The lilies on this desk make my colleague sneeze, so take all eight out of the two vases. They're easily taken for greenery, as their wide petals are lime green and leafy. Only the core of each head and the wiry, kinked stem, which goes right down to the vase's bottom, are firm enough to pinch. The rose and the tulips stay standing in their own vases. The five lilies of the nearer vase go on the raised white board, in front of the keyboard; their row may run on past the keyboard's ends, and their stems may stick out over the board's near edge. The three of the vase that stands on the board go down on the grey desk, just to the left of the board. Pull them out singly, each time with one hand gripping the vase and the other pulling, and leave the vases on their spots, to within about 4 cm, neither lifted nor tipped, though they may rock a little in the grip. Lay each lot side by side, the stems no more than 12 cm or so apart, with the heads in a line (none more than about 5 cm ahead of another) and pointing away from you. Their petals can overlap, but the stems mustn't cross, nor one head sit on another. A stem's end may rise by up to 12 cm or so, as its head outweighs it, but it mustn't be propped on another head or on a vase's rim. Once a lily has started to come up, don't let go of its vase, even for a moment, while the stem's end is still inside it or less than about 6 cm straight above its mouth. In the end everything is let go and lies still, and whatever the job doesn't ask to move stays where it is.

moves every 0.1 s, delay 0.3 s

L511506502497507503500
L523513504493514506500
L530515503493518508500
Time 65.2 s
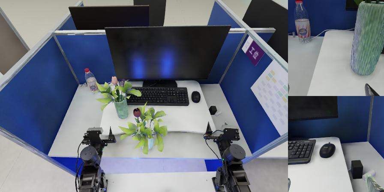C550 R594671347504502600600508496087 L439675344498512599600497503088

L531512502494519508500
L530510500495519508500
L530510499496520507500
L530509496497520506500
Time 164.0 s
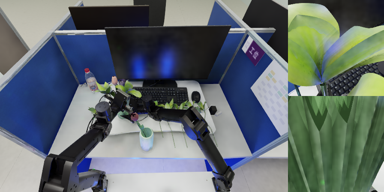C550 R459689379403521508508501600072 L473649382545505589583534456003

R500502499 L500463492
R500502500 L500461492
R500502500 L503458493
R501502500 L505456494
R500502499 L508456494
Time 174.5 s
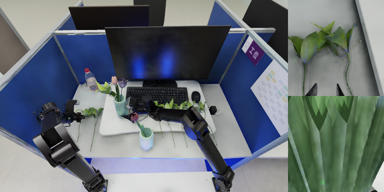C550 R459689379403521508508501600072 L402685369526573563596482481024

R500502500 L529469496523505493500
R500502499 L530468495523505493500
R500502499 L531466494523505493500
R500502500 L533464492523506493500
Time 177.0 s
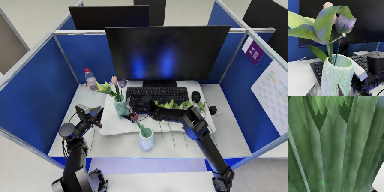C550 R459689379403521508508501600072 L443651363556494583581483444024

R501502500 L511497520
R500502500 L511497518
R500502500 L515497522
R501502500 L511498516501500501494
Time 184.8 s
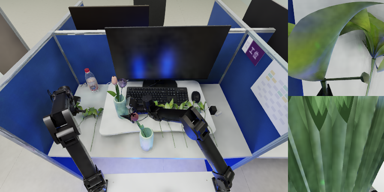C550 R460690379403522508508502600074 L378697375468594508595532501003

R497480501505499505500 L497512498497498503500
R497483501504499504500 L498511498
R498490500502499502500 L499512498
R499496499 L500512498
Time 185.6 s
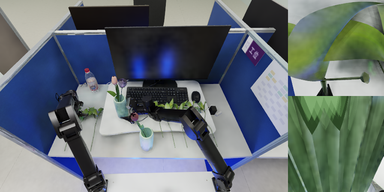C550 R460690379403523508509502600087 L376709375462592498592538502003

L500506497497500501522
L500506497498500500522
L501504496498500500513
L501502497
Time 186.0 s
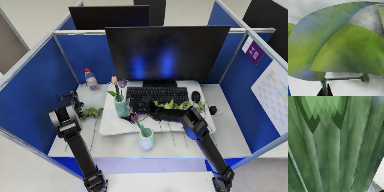C550 R460690379403523508509502600087 L376711375461592498592539502007

L501502496
L501502496
L501502497
L500501497
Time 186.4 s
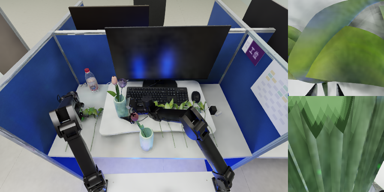C550 R460690379403523508508502600087 L376712375461592497592539502023

L500501498
hold
hold
hold
hold
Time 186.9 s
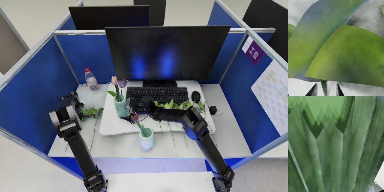C550 R460690379403523508508502600087 L376712374461592496592539502023

R514497499 L504486499503500498500
R527493498 L508471498507499497500
R533490500 L510463498510499496500
R534476502 L508452499514499495500
R534465500 L508447496515498493500
R530452497 L506443493518498492500
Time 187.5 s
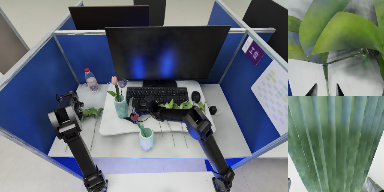C550 R466688378403523507508504600087 L378707373463593499593537503023

R527450496 L505445493520498491500
R515474496 L503461494516499493500
R506496499 L504479496511500495500
R501510501 L504490498508501496500
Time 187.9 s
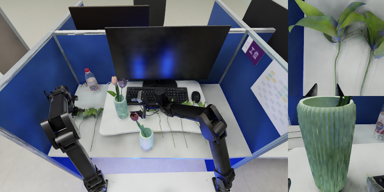C550 R478672378403521508509501600087 L380687371469594517595529512023

R501509501 L502489501508501497500
R501508502 L500487502508500498500
R501508502 L501488502507500498500
R501506501 L501489501507500498500
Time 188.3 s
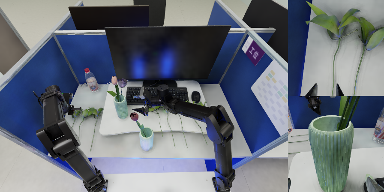C550 R480666377403522508508502600087 L381679368475593527596521516023

R501503501 L501489501507501498500
R500502500 L500491502506501499500
L500494504504501500500
L500495504503501500500
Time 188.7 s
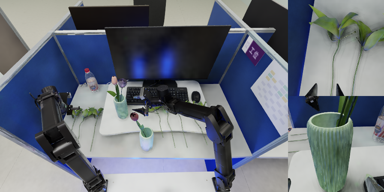C550 R480667378403522508508502600087 L381677367477592532597518518023

L500495504503501500500
L500495504503501500500
L500495504503501500500
L500496504
L499497502
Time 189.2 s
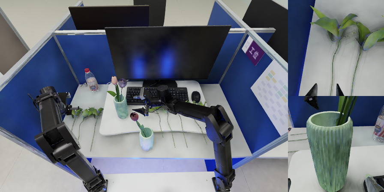C550 R480667378403522508508502600087 L381676367477591534597517519023

L499498501
L500498501
hold
hold
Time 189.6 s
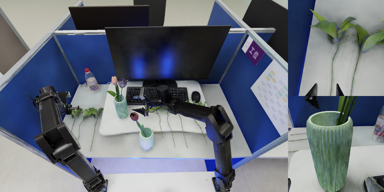C550 R480667378403522508508502600087 L381675367478591536597517518023

hold
hold
hold
hold
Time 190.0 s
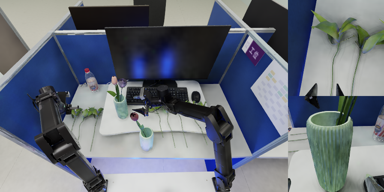C550 R480667378403522508508502600087 L381675368477591536597517518023

hold
hold
hold
hold
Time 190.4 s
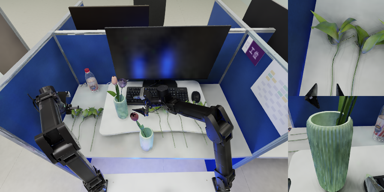C550 R480667378403522508508502600087 L381675368477591536597517518023

hold
hold
hold
hold
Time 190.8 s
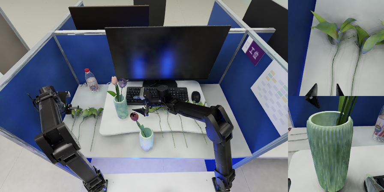C550 R480667378403522508508502600087 L381675368477591536597517518023

done
